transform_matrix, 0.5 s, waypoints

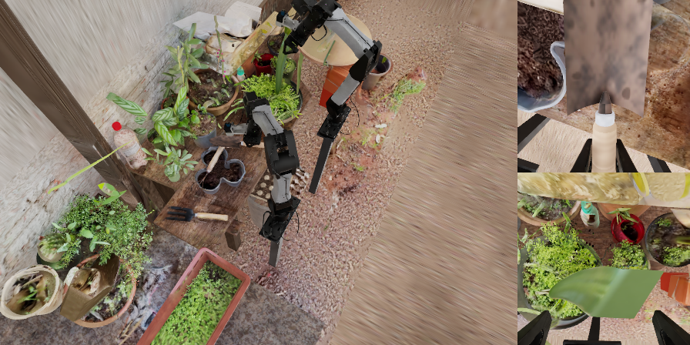R 273 -307 314, 47 3 -88, 2 -100 -2, 95. L 246 87 122, 18 9 -98, 38 -92 -2, 22. Camera -176 762 1361, 23 -41 -88, -87 -49 0
right matrix: 0.882 0.024 0.470 0.273 0.014 -1.000 0.026 -0.307 0.470 -0.017 -0.882 0.314; gripper: 0.095
left matrix: 0.907 0.381 0.177 0.246 0.371 -0.924 0.091 0.087 0.198 -0.017 -0.980 0.122; gripper: 0.022

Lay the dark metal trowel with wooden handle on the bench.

left matrix: 0.947 -0.244 0.210 0.235 -0.240 -0.970 -0.044 0.037 0.214 -0.009 -0.977 0.110; gripper: 0.000
